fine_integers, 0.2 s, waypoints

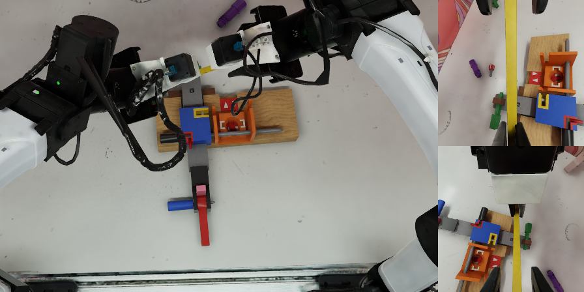R 332 -55 227, 7 68 -73, 91 26 33, 31. L 328 40 172, 41 -67 -62, -91 -24 -34, 7. Camera 0 0 854, 31 -5 -95, -3 -100 4
33177,-5452,22708,-14564,-21964,-9230,3062,32799,3955,17153,19492,-17572,12168,703

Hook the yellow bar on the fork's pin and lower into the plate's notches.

33416,-4865,22114,-14769,-22053,-9309,2946,32769,3907,17182,19518,-17600,12236,0
